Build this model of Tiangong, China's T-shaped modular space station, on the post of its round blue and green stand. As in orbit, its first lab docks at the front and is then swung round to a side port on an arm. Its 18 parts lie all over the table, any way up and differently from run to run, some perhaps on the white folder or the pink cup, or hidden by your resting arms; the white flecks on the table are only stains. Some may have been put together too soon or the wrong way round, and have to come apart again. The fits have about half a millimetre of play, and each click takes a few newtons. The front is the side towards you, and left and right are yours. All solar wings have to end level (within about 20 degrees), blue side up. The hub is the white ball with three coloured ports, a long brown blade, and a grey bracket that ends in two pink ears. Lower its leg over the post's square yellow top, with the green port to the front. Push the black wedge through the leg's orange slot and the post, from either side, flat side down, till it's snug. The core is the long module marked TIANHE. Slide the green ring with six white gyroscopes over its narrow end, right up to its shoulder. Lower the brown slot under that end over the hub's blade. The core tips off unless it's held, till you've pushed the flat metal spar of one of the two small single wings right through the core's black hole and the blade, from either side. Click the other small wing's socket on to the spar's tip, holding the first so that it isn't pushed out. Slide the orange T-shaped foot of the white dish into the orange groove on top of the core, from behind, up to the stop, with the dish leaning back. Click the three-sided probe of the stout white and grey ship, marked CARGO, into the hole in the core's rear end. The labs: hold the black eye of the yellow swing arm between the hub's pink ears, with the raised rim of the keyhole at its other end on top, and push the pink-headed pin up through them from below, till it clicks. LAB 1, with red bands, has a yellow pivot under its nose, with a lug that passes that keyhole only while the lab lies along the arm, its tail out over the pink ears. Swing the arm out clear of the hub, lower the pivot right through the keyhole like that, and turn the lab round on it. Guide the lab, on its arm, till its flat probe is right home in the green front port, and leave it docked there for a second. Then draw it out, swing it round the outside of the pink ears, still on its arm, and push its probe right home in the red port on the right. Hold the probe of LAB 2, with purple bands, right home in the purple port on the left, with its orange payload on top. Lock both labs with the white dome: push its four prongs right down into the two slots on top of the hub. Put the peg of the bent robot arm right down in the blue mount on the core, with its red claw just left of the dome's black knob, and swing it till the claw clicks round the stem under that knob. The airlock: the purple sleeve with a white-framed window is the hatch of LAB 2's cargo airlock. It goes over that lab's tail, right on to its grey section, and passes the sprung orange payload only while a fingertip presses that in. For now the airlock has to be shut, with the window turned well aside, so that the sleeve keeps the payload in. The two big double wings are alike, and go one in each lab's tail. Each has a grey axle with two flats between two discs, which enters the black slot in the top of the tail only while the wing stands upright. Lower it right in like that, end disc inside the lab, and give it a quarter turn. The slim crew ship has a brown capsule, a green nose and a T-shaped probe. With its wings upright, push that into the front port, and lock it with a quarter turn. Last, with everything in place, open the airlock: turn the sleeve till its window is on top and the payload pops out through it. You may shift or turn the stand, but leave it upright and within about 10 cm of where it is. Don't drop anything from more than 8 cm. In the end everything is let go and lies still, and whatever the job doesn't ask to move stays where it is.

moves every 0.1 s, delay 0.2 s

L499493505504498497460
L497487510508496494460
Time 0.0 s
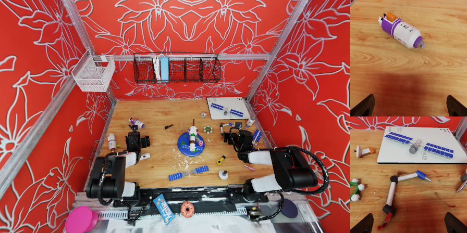C550 R599699382503547588600495499094 L445704373488560579599498516094

L503477514514495490478
L509469518519493486500
L519465515521493483500
L527464511522493480500
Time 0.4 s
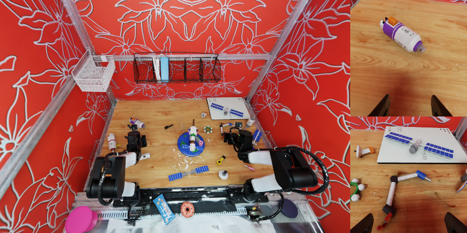C550 R599699382503547588600495499094 L445702375489557582598493518054

L533464503522493478500
L533462499523492477500
L520465500519492482500
L519466498518492481500
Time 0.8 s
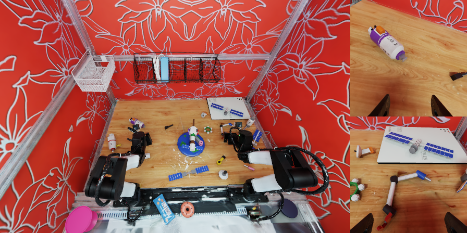C550 R599699382503547588600495499094 L456697376495546589595475518054

L522467494517492480500
L520471493515493482500
L523472490514494481500
L523472488514493479500
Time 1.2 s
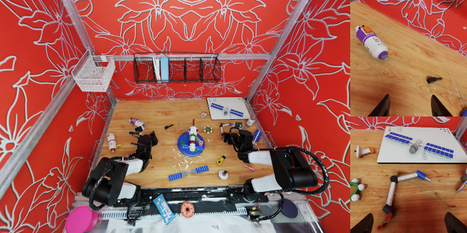C550 R599699382503547588600495499094 L466692374499535594589458517054

L521475488513493480500
L523476485512494479500
L522476484511493478500
L521479484510493479500
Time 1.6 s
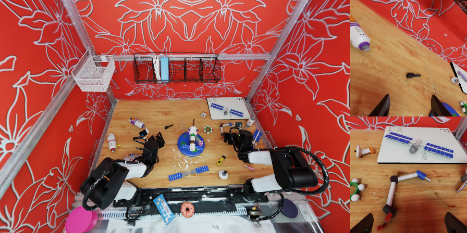C550 R599699382503547588600495499094 L476688370503527596581443513054

L522481482509494478500
L521484480508493478500
L521487480507494479500
L521488478506494478500
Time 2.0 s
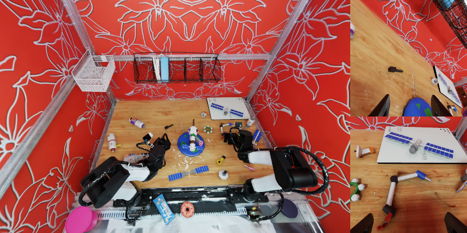C550 R599699382503547588600495499094 L487683364507518598570429508054

L521487478506493477500
L521486479505494478500
L523485479505494477500
L525483478505494475500
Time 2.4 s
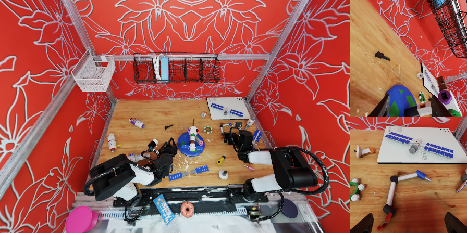C550 R599699382503547588600495499094 L497683356511513599558419504054

L526484478504494475500
L526487477503494475500
L526488476502494475500
L525490475502495477500
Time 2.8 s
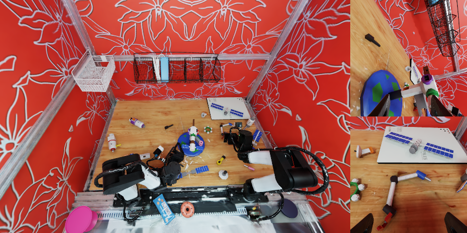C550 R599699382503547588600495499094 L507681347513508599542409501054

L523492477501496478500
L520494480500495480500
L518494483500496482500
L516495486500496485500
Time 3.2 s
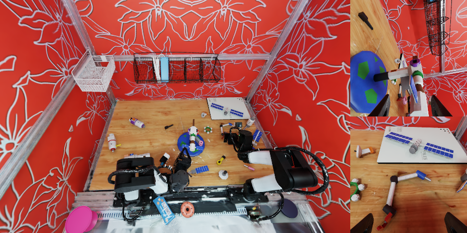C550 R599699382503547588600495499094 L517680339515503599524403499054

L511497489500497488500
L510498493499497490500
L510498496499498492500
L512498498499498493500
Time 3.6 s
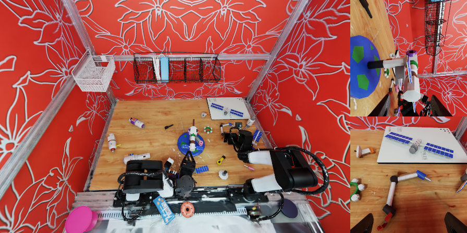C550 R599699382503547588600495499094 L522679335514501599511401499054

L512501498500499496500
L512503497500500497500
L512502497500500496500
L511500498500500497500
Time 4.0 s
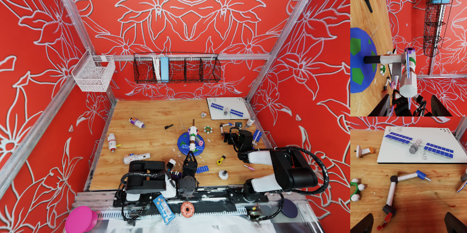C550 R599699382503547588600495499094 L525679334513500599504400500054

L508499498
L505499498
L504500498
L504500499
